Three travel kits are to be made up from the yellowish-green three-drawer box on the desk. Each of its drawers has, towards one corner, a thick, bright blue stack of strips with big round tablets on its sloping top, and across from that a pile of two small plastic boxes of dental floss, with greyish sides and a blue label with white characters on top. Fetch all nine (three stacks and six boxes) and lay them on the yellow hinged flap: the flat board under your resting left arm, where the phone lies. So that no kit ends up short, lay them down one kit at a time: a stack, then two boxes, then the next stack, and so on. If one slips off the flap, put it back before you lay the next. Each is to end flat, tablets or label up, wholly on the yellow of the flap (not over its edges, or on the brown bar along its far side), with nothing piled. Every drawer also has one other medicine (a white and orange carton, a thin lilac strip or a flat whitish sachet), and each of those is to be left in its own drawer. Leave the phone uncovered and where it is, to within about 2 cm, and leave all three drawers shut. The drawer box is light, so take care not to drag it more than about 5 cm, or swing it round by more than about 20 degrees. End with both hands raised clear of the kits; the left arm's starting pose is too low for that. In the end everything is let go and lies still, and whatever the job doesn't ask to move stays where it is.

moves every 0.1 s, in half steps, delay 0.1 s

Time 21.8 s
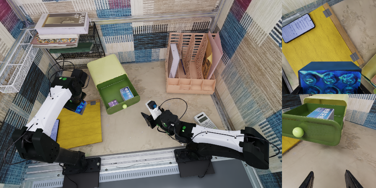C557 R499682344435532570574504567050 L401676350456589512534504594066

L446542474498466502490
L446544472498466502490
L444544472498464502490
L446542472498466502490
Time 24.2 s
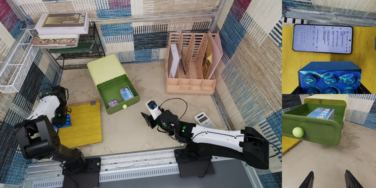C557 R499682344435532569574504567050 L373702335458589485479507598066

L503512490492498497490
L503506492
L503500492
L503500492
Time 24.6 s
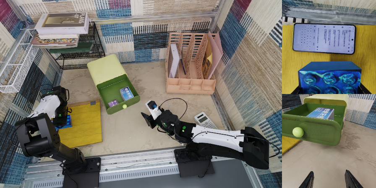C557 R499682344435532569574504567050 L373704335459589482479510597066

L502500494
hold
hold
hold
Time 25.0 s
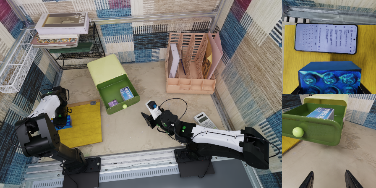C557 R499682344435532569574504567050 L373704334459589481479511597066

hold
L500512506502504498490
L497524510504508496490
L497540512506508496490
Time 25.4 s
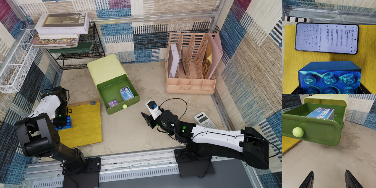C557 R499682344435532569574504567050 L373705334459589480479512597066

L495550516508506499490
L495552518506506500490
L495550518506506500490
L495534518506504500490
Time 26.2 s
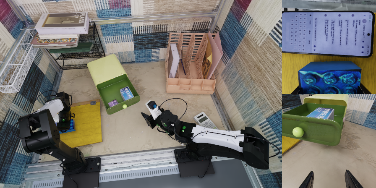C557 R499682344435532569574504567050 L374716333461590481480512597066

L497502508
L497502508502504500522
L497502508502504500522
L498502506502502500520
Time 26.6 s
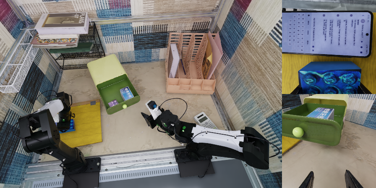C557 R499682344435532569574504567050 L373716334460590482481511598076

hold
hold
hold
L502482496
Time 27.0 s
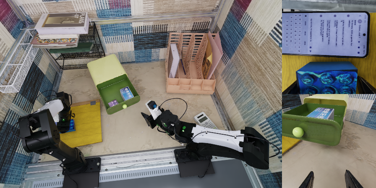C557 R499682344435532569574504567050 L373716334460590483482511598086

L504462494498500498500
L506428494
L506398500500500500500
L525384518504512504500
L547390523503524508500
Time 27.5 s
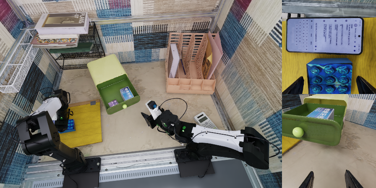C557 R499682344435532569574504567050 L373708335461590483483511598086

L574400525503536510500
L584404528503540514500
L584402534507542518500
L582400538509542519500
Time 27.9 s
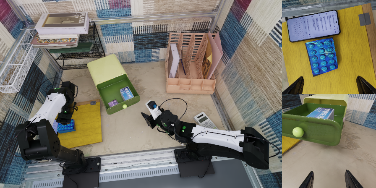C557 R499682344435532569574504567050 L386695342456590494504509600086

L580400537511540521490
L578398537511540521490
L578398539511540521493
L578402539511542521500
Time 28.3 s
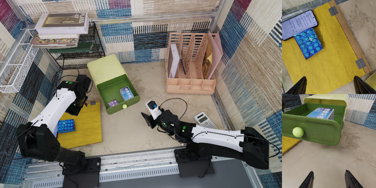C557 R499682344435532569574504567050 L403682350452587511530505595077

L570420537509538521500
L564432532507536520500
L552442530505530518500
L554448534505530518500
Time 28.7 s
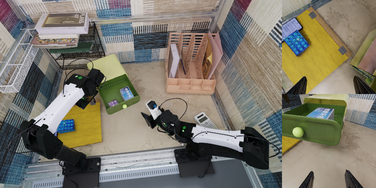C557 R499682344435532569574504567050 L417672357451583526550503587076

L560452536505532516500
L562456536505534516500
L566462538505534516500
L567466541505534516500
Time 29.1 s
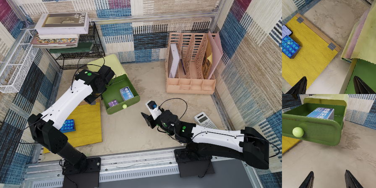C557 R499682344435532569574504567050 L428667363452581534564505577076

L569468543507534517500
L569472541507534515500
L562474538507530513500
L554476536507526511500
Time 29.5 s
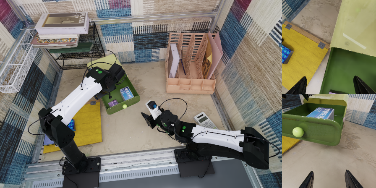C557 R499682344435532569574504567050 L440666369455579542576510564076

L546476533509522509500
L538476529509518509500
L532476524510514507500
L528476524510512505500
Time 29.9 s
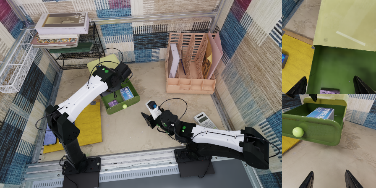C557 R499682344435532569574504567050 L447666372457578546582513555076

L525476522510510505500
L523476520510508505500
L525476518512508505500
L523478518510508505500
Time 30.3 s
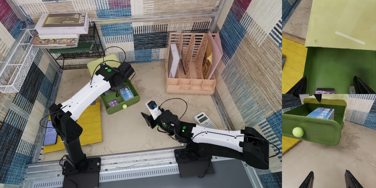C557 R499682344435532569574504567050 L450666374458577548585514551076

L521478515510508503500
L515476515510506503500
L511476513510504501500
L509478511512502501500
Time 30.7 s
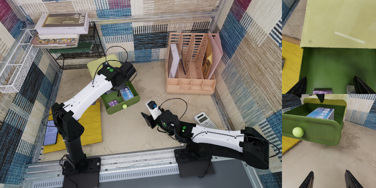C557 R499682344435532569574504567050 L452666375459577549586516548076

L509478511512500501500
L507480509510500501500
L507480509510500501500
L505482508508500501500
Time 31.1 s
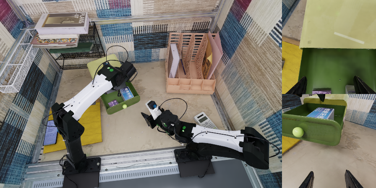C557 R499682344435532569574504567050 L453665376459576550587515548076

L502488506506500500500
L500494504
hold
hold
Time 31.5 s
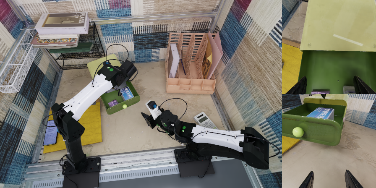C557 R499682344435532569574504567050 L453663377459575552587514548076

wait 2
L518500493498502494500
L537502488495506488500
L557502482493508480500
L565504480492508475500
L562508478488506475500
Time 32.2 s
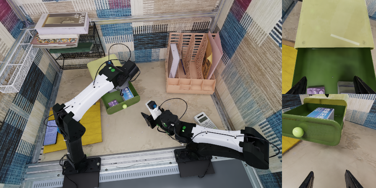C557 R499682344435532569574504567050 L459662376464576555589510545076

L552512479488506477500
L539514481487504481500
L531512480489504485500
L529510484491502485500
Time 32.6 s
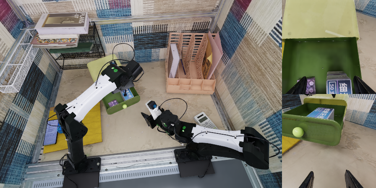C557 R499682344435532569574504567050 L465662375472579554591504542076

L529508484491502487500
L527508486491502487500
L527508486491502487500
L525508486491502487500
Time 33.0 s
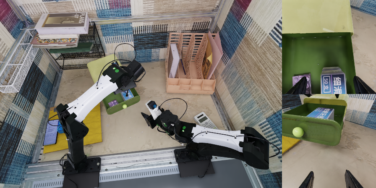C557 R499682344435532569574504567050 L469662374476581553591501541076

L521508487491502489500
L517508489493502491500
L511508489492500493500
L509508491492500493500
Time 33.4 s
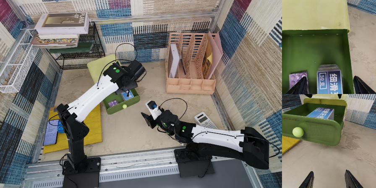C557 R499682344435532569574504567050 L471662373479582553592498540076

L509508491492500493500
L507508490492500493500
L505506492494500496500
L502504494
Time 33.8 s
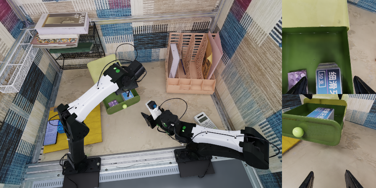C557 R499682344435532569574504567050 L472663372480584551592497540076

hold
hold
hold
hold
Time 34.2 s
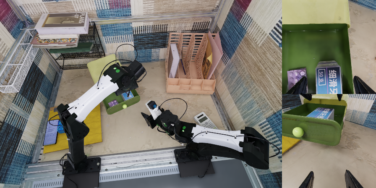C557 R499682344435532569574504567050 L472664372481585550592497540076

hold
L504506500
L508514499504500498500
L510532499
L510548499
L504540498506500496500
L502526500509500493500
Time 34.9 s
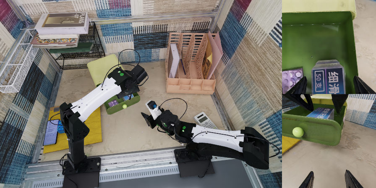C557 R499682344435532569574504567050 L473671371479586548592500539076

L498504500511500493500
L498492500509500493500
L498482500508500495500
L496482498508500495500
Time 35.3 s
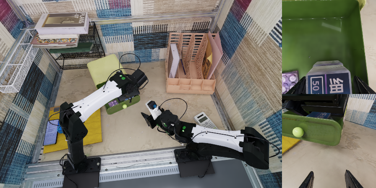C557 R499682344435532569574504567050 L473677370479586548592500539076

L496484498506500496500
L494484496506500496500
L496482498506500496488
L496482498506500496488
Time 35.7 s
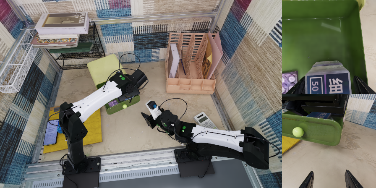C557 R499682344435532569574504567050 L473677370480585548592499539074

L496484498506500496494
L496490498
L498496500
hold
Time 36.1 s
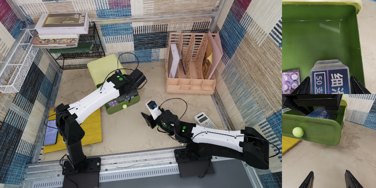C557 R499682344435532569574504567050 L473675370482585550592496539065

hold
hold
L498502504
hold
L500502502500500502460
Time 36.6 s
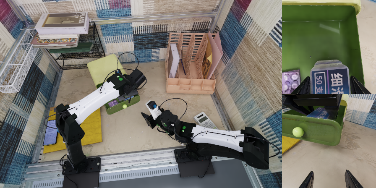C557 R499682344435532569574504567050 L473674370482584550592496539065

L500504502498500502460
L500504500498500502460
L500504500498500502460
L500504500498500502460
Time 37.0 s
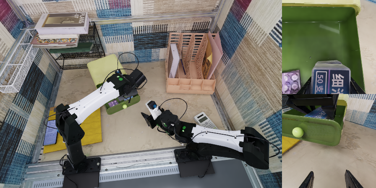C557 R499682344435532569574504567050 L473674370482584551592496539054

L498488502
L498474504
L497448508498500502490
L491434509
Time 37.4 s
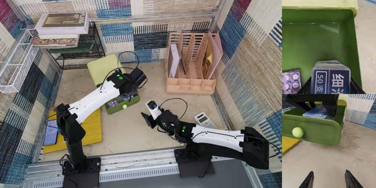C557 R499682344435532569574504567050 L473672371482584551592496539054

L470440500496502502490
L445458486496506504490
L418482472494508506490
L406482464496512502490
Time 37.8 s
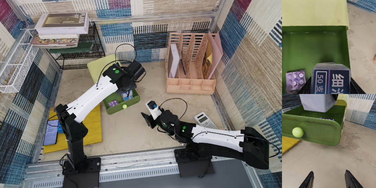C557 R499682344435532569574504567050 L470664372481584551592497539054

L424478467500512496490
L434480473503516492490
L439488478503518492490
L432496475500520494490
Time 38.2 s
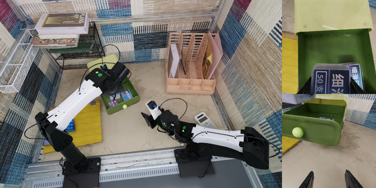C557 R499682344435532569574504567050 L455662366481584550593499537054

L455492485502518494490
L457490485503520492490
L453494483503522492490
L435502476500524494490
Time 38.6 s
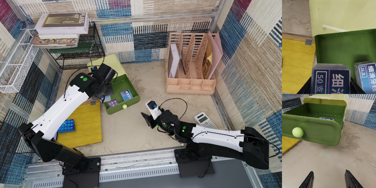C557 R499682344435532569574504567050 L445662363483585551595500532054

L451494483502520494490
L459502485505522492490
L459518489505526492490
L449530485505526492490
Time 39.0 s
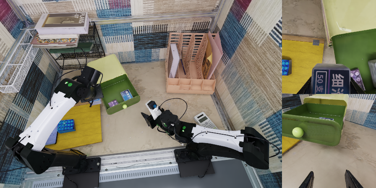C557 R499682344435532569574504567050 L433663359486585551596500527054

L455540491507524492490
L472548500513522491490
L483556507513520491490
L493564514513518493490
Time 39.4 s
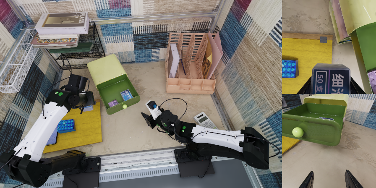C557 R499682344435532569574504567050 L422672355489587549597500522054

L501560520515516491490
L505564522515514491490
L505546522517512491490
L506544524517512491490
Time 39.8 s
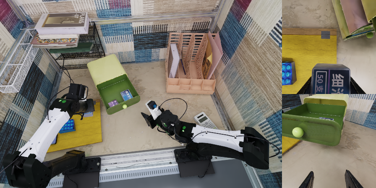C557 R499682344435532569574504567050 L419687353491588547598500519054

L508540525519510491490
L507542522517510493490
L509538521515510493490
L508522525517508493490
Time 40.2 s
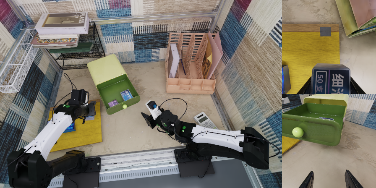C557 R499682344435532569574504567050 L419696353492587548599500516054

L508518525515508493490
L509516521513506493490
L509518517511506493490
L511516513509506493490
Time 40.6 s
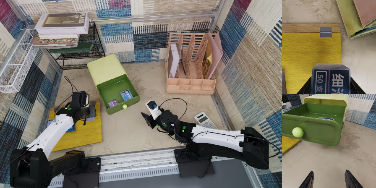C557 R499682344435532569574504567050 L418700354493586550599499516054

L509514513508506495490
L509514513508504495490
L509516511506504494490
L509512511506504494490
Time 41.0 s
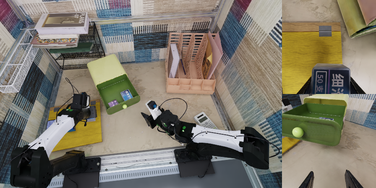C557 R499682344435532569574504567050 L418703354493586551599499515054

L509506511507506492490
L509500511509506493490
L509500511507506492490
L509500509506504494490
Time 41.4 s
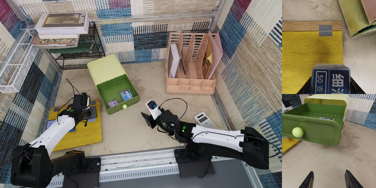C557 R499682344435532569574504567050 L418705354493586551599499516054

L509498509506504494490
L508498507506504494490
L506498504504504496490
L504496504
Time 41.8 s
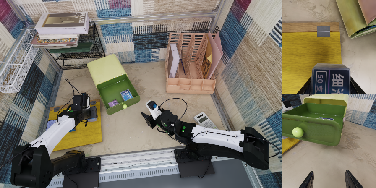C557 R499682344435532569574504567050 L419705355495585552599497514054

L502494504
L500496502
hold
hold
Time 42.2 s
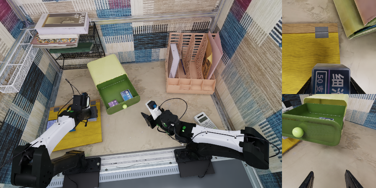C557 R499682344435532569574504567050 L419705355497585553599496513054

L498500500502492500490
L496504500502486500490
L498514502502482498490
L498524504504480500490
L500534504502486500490
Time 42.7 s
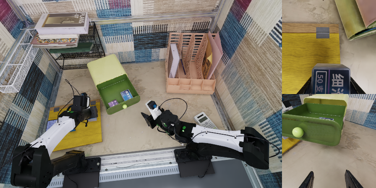C557 R499682344435532569574504567050 L419705356495584554598495517054

L500544504502490500490
L498544504500492502490
L498542504500494502490
L498530504500494502490
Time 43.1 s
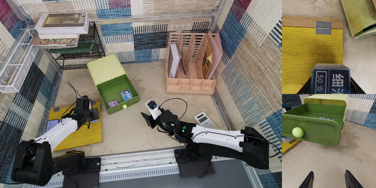C557 R499682344435532569574504567050 L419712355494584554598494520053

L498524502
L498514500
L498510500
L498508500498496504490
